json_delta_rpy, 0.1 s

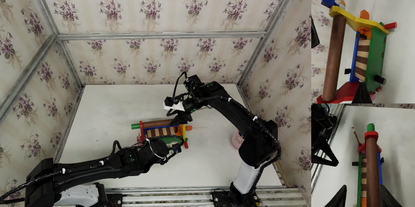R 296 -20 228, -12 72 -68, 99 14 -3, 52. L 205 34 169, 73 -35 -59, -68 -24 -70, 0. Camera -149 59 875, 64 -2 -77, -2 -100 0

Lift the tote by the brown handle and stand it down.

{"right": {"position": {"x": 0.5, "y": 2.2, "z": -2.1}}}
